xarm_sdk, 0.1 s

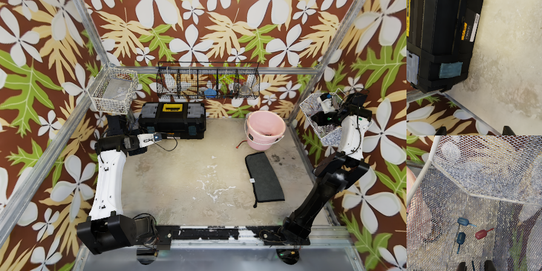R 494 -511 270, 70 12 -71, 20 -98 3, 11. L 337 334 277, 64 -12 -76, -76 -21 -61, 45. Camera -116 65 882, 63 0 -78, 0 -100 0
right.set_servo_cartesian([494.5, -511.5, 270.2, 177.2, -44.8, 13.6])
right.set_gripper_position(105)
left.set_servo_cartesian([336.5, 334.4, 276.7, -141.2, -13.2, -84.8])
left.set_gripper_position(408)

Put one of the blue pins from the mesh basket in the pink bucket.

right.set_servo_cartesian([492.6, -511.2, 268.1, 177.8, -43.8, 12.9])
right.set_gripper_position(97)
left.set_servo_cartesian([336.6, 334.6, 276.8, -141.2, -13.1, -84.8])
left.set_gripper_position(409)
